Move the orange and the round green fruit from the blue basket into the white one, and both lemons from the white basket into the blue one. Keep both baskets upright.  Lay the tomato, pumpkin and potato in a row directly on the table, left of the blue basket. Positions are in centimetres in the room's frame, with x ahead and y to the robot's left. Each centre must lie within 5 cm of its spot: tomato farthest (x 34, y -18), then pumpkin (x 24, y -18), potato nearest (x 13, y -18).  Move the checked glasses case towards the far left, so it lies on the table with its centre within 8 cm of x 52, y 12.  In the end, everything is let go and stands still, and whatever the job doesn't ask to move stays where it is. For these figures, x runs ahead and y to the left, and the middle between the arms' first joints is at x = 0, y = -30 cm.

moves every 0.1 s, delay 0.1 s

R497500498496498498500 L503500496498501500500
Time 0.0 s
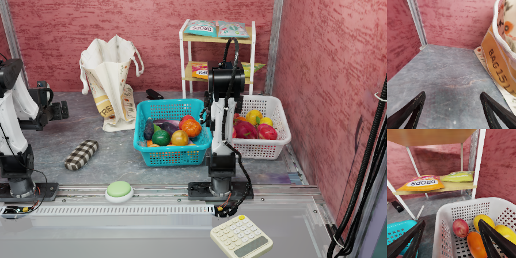C531 R529654563523510597597505476097 L361669565489532594599495513097

R494500497493495496500 L506501493495502501500
R491498495489493494500 L509501489493503501500
R489497495487491493500 L511499487493504501500
R487502494484490492500 L512500486492504502500
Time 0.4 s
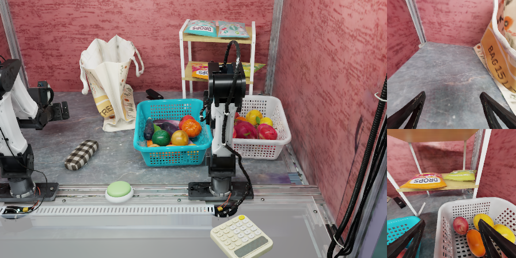C531 R528652562520514597598502480097 L362669563490536593599495512097

R487508493481489491500 L512504484490504502500
R486513492479488490500 L513506483488505502500
R486513491478488490500 L513506482488505503500
R485512490478487490500 L513505483487505503500
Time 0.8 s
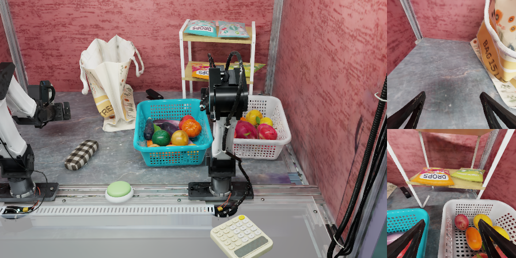C531 R524650561511526596599492490097 L366669559494543590600496509097

R484511488477487489500 L514504483488505503500
R484511487476486489500 L514501484488505503500
R483511485476485488500 L514498485489505503500
R481511484475484488500 L513496485489505503500
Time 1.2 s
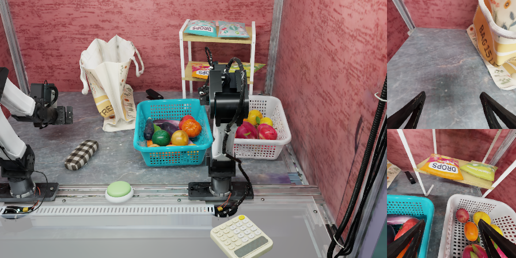C531 R521650559504543590598482504097 L370672553498555584600499503097

R480511482475484488500 L512497484488505503500
R481510481474484488500 L513498483487504504500
R482513481474484488500 L514498481487505504500
R483515479473484488495 L514498480486505504495
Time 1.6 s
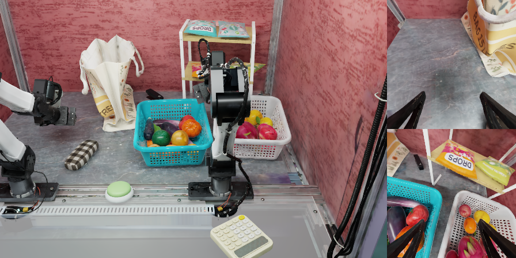C531 R515649557497560580594474522097 L375672548502564577600500497097

R483515478473484488495 L512498478486504503495
R483513478473484488493 L513498477485504504492
R483511477473484488500 L514498475485504504495
R485511476473485488500 L514498474484504504500
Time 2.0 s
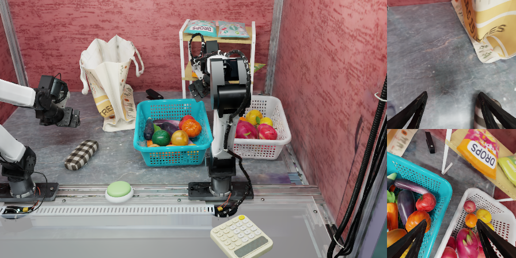C531 R510649554494576565586472542089 L381673541506574567599502488089

R487511475473485487500 L514498473483503503500
R489511474473485487500 L513498472483503503500
R490510473473485486500 L513499471483503504500
R490509472473485486500 L513503470481504504500
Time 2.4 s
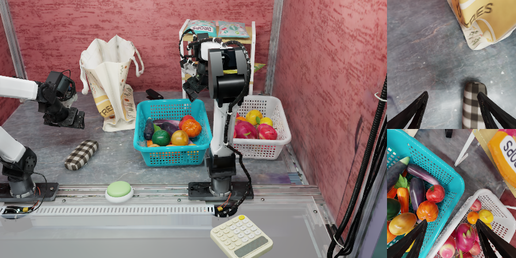C531 R504649552494588546576474560088 L387672534509583555598502481088

R490508471473485486500 L514504470481504505500
R492508472473486486500 L513503471482503504500
R495508472475488487500 L512501473484503503500
R498507473478490488500 L508500476485502503500
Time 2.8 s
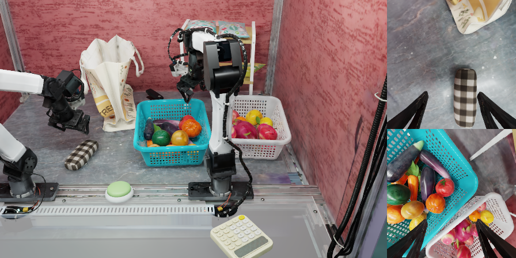C531 R499649550498596528564480574088 L393673526508591540596503474088

R502507474483493491500 L504500483489500502500
R503505477485494492500 L504500485491500502500
R503504479486494493500 L504499486492500501500
R501504483486494493500 L505498487492501501500
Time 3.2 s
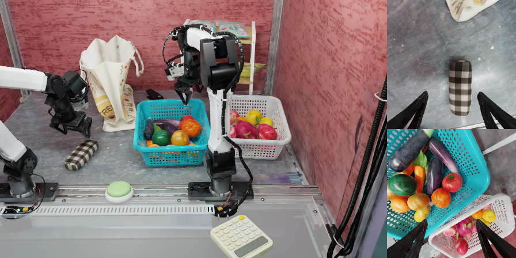C531 R497649546502599516558485580088 L395674522508595531596502471088

R500505482486494493500 L505497489492501501500
R500505482486494493500 L505498489492501502500
R500504481486494493500 L505498488492501502500
R502504482488495494500 L503498489493501502500
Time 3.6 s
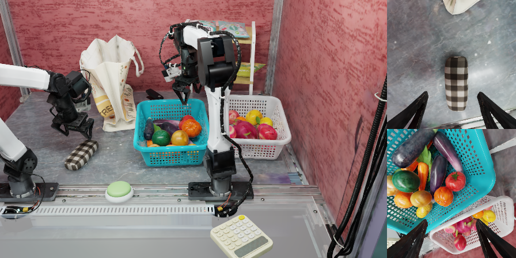C531 R495649546505599510554489583088 L397674520508596526595501469088

R504504483489496495500 L501497492495500501500
R505504484491497495500 L500497494496499501500
R505503486492498496500 L500497495497499501500
R505504487492498496500 L500497496
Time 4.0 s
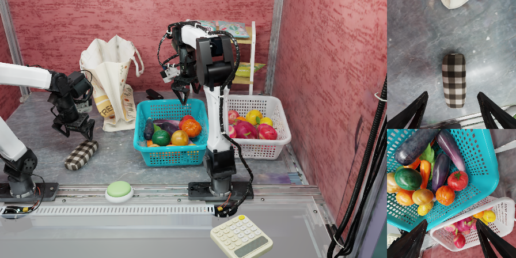C531 R495649545506600507552490585088 L397674518508597523595500468088

R504504487492498496500 L499497496
R503504489493498497500 L499497497
R502502491495499498500 L499499497
R502500494 L499500498
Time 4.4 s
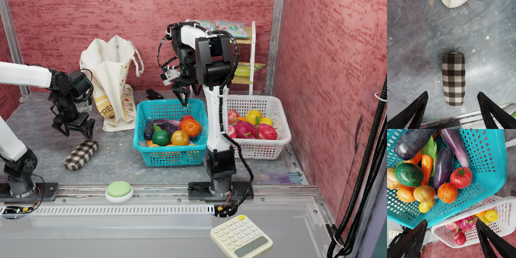C531 R496650543509600502551494586088 L398673518507597522595500469088

R501499497
hold
hold
hold
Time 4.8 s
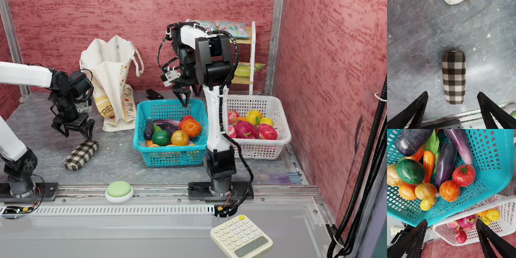C531 R496650541509600500550495586088 L397673517506598521595501469088

hold
R500515499500497500495 L502510497501497500500
R501529497500494500495 L503520493501494500500
R502543496499493499490 L502529493501495500500
R501544498501492500493 L497534495500495501500
R499529504504494502500 L496526501501496501500
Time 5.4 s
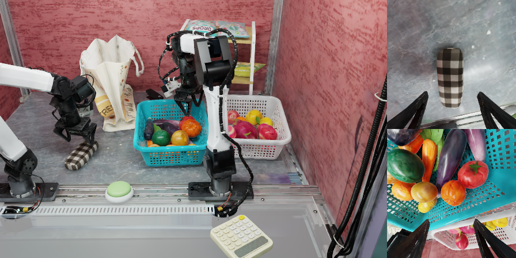C531 R497660539512599495546500589079 L399678515507598520596499471088

R498528507506496502500 L498523504503498500500
R498530508506498502500 L498523504503499500500
R498534506505499502500 L496525502
R498533506505499502500 L496524501
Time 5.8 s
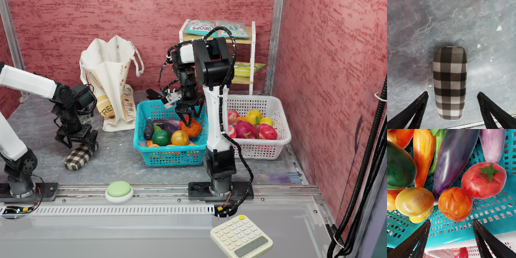C531 R497671538512599495543499590077 L399685515507598520596499473088

R497528507505499502500 L496520502
R498525506504500501500 L496517502
R498519505 L496514501
R499516503 L495512500
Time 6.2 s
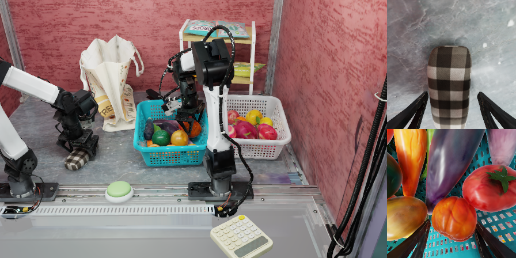C531 R497678539511599499542496591077 L399689515507598521596499473088

R499512501 L495509500
R500509500 L494508499
R500507499499500500495 L494508498500499502495
R501507498499500500495 L493508497500499502495
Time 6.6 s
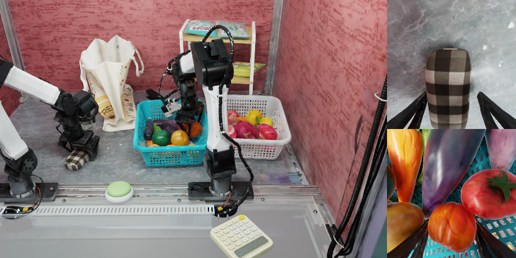C531 R497680540510599501542495591076 L400690516508597522596498473087

R501507497499500500490 L493508497500499503490
R501506498499500500490 L494506497500499502490
R501506497499500500490 L496503499501499502490
R501505497499500500490 L497501501501499501490
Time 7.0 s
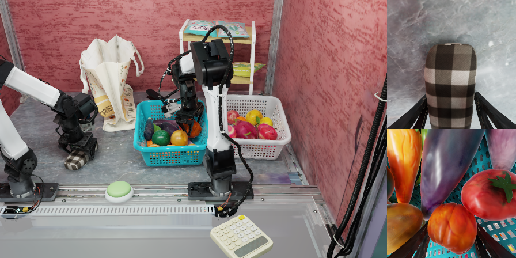C531 R497680541510599501542495591069 L399692515506598521596500473074

R501504497499501500495 L498500501501499501490
R502502497499501500495 L499499501500500500490
R502501497499501500495 L500499500500500500490
R502501497499500499505 L500499500500500500495
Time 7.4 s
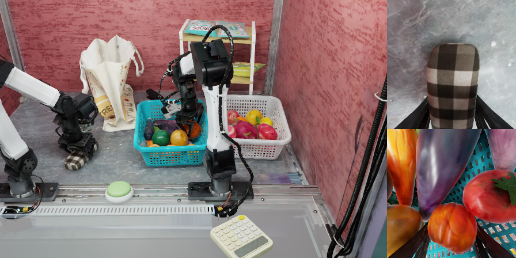C531 R496681541510599501542495591068 L398692515506597522596500474065

R502501497 L500499499500500500495
R502491498 L500489500500500500495
R501482498 L500479500500500500505
R501465497 L500462500
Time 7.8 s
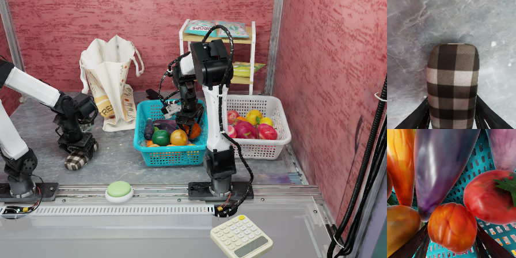C531 R496682540510600501542495591068 L398692515505598521596501474064

R501450499 L502447503
R499449503 L503455504
R500455502 L500473500
R501465498 L497491495
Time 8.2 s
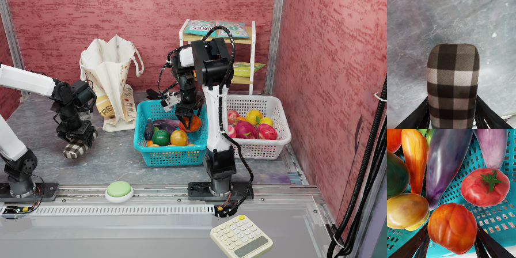C531 R496672540511599498542497591068 L399680516507597523596500474064

R501472498 L497495496
R500474501 L500494500
R500474504504500502500 L502494502
R499474505505500502500 L503493503
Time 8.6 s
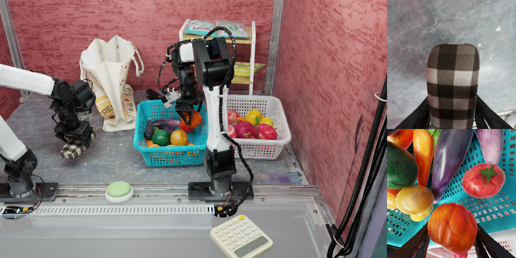C531 R497668539512599495542499591068 L397680514504598520596501474064

R499474505505500502500 L503494504
R498476504505500502500 L503495503
R499478505505500502500 L502497502
R499481505505500502500 L501498501
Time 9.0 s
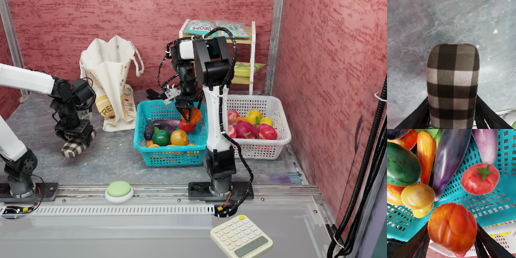C531 R497665539512599495542499591068 L398679515505598521596501474064

R499483505505500502500
R499484505505500502500
R499484506506500502500
R499485505505500501500
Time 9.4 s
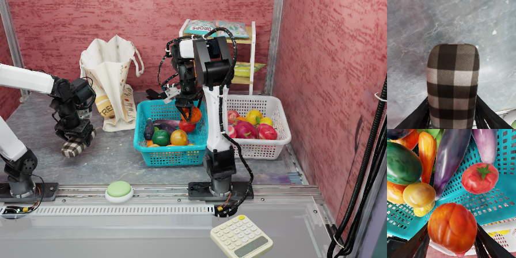C531 R497664539512599496542499591068 L398678515505598522596501474064

R499490503504500501500
R500496502
hold
R500502500
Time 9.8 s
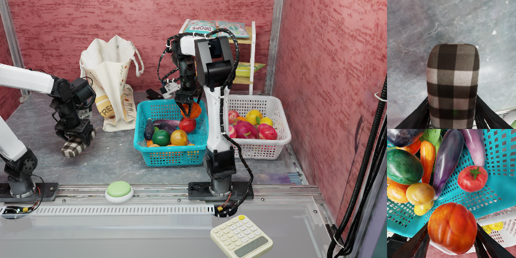C531 R496660540510599500542496591068 L398678515505597522596501474064

R500502500
R500502500
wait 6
R494493499500499502500 L490500502
R489485498501497503500 L480500505
R477481496502497504500 L473500507
R468480493502497506500 L471503504
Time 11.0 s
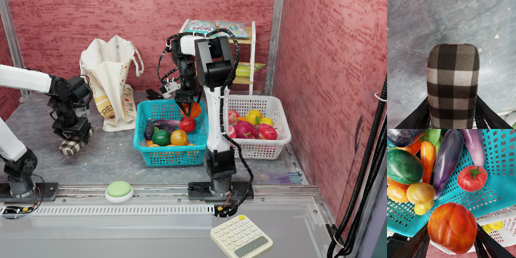C531 R496659540510600501542495591068 L395677518505597524597500476064

R460484489501497506500 L472507501497503501500
R459488488500498506500 L473509500496504501500
R460491489501500505500 L473510500496504500500
R460494490501501505500 L474510500495504500500
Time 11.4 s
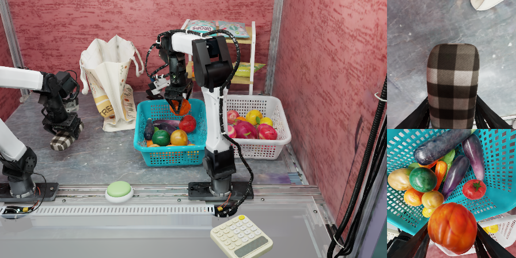C531 R485655538506600503536495593068 L385676522505597526598501479064

R459497490500501505500 L475509502496504500500
R457498491500501506500 L476509504496505500500
R455500492500501506500 L476509509496505499500
R454501492500501506500 L476508514496505499500
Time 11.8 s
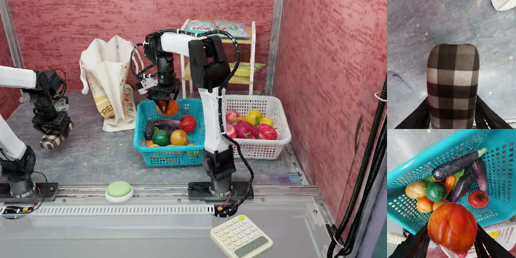C531 R474654534502600505534495594068 L375676524503597524598502481064

R452500493500501506500 L475505523498505498500
R450500494501501506500 L475502530500505498500
R463500497501501506500 L484502523500505498500
R462501495501501506500 L486503526501505498500
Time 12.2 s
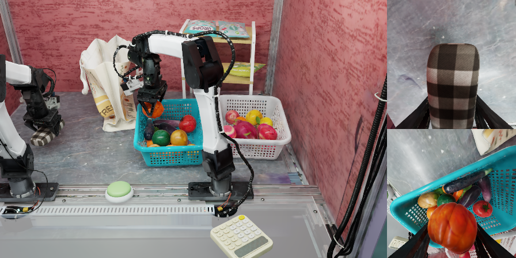C531 R461654531499600505532495595068 L365677531502598522598502482064

R459500494501501506500 L485504528500504497500
R464500497501501505500 L489504523500503497500
R458500495501500506500 L486505526500502497500
R456500495500500506500 L488504527500503497500
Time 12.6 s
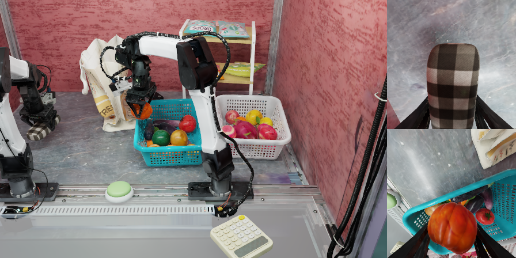C531 R452654529496600507531495595068 L359677539502598522598502481064

R463499497501501506500 L492505524500503497500
R458501493500500506500 L490506526499502497500
R457501491500500506500 L491506527499502497500
R462500494500500505500 L494506523499501497500
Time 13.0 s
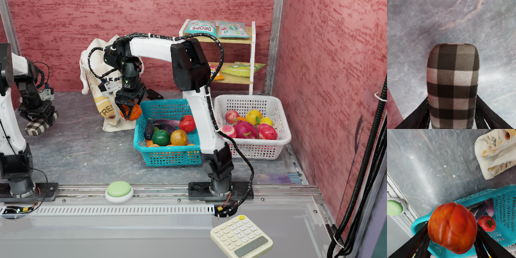C531 R442654528493599508530495595068 L355676547502597523598502480064

R459503492500500505500 L493507525499501497500
R457504492500500506500 L493508526498501497500
R464503494500500505500 L494507522498501497500
R460507492500499506500 L493508524498500497500
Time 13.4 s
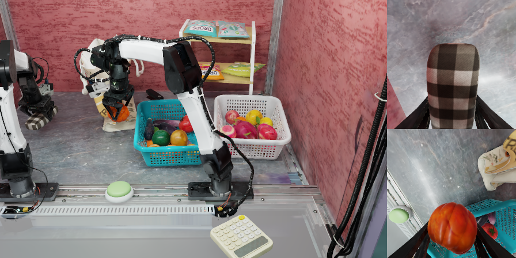C531 R431655526489599509528495596069 L352676557502597523598503480064

R457511492501499507500 L493509524498500496500
R462509495501500507500 L495509521498501496500
R462517494501500507500 L493510523498501496500
R462523495501500507500 L493510523497501497500
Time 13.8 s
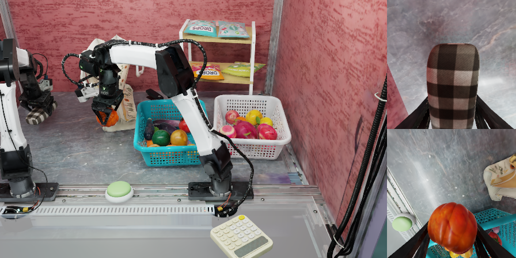C531 R423658523487599509526495596069 L349676565502597524598503481064

R468520497501500506500 L496509520497501497500
R473530497500500504500 L495511522497501497500
R479538497499501503500 L494513521496500496500
R483543498500501503500 L490515527496500496500
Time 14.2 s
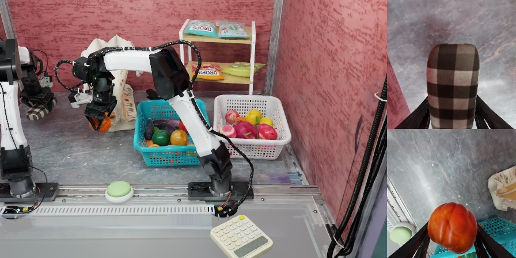C531 R417664522484598510525494597069 L346676574502597524598503482064

R484545499500501504500 L489518529497500496500
R484541499500500504500 L490524526496500496500
R483534501501500505500 L493527522496500496500
R483523501501500505500 L497525513496501496500
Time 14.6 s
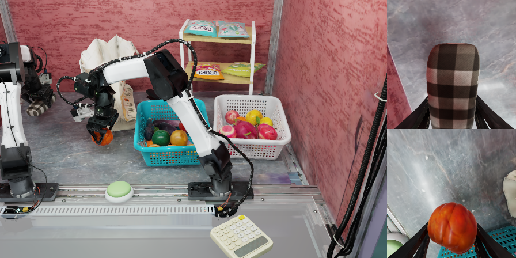C531 R417677522486599509526495596069 L342678586501597525599503483064

R484518500501500505500 L499527506496501496500
R486515499500500505500 L500527502496501496500
R488515498500500504500 L500527504497501497500
R489514497 L500527504498501497500
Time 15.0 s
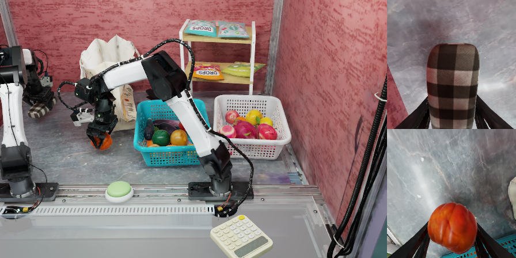C531 R416682522484598510526494596069 L340683589502597523599502483064

R489512497 L500524505499501497500
R489512497 L500521505
R491513496 L500521504
R491513496 L500521504
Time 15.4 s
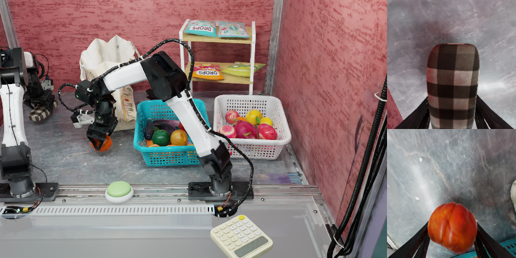C531 R415683523483598511526494596069 L340687589502598522599502483064

R491513496 L500523503499501497500
R491512496 L501523501499501497500
R491510496499500502515 L501520500499501497521
R492509495499500501515 L501517500499501497521
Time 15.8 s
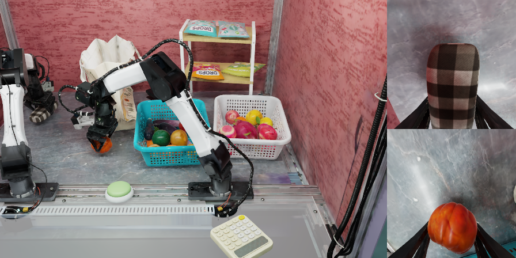C531 R415685523483598511526494596070 L340689591502597522599502483067

R491508496499500501511 L502517498498501497514
R492508496 L502517497498501497500
R492508496 L502516496497501497500
R492505497 L502514496497501497500
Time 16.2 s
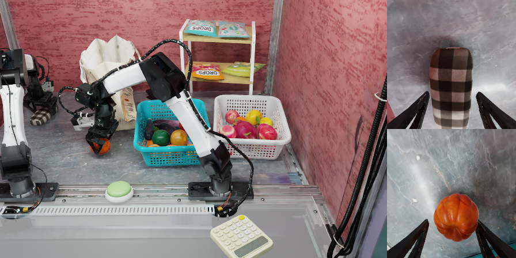C531 R415686522483598510526494596083 L340690591503597524599502483084

R493501498 L503510495498501498500
R495498500 L502505496
R497497501 L502501498
R497497501
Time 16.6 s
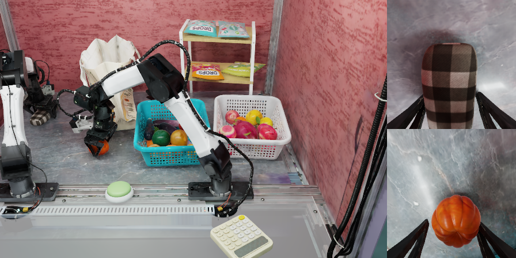C531 R413688521483598510526495596083 L340693591505598522598499482084

R498498501
R499498501
hold
hold
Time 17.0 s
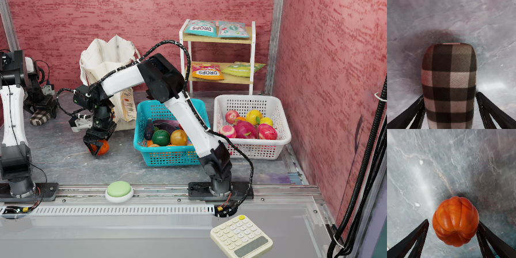C531 R413687522482598510526495596083 L340693591505598522598499482084

hold
hold
hold
hold
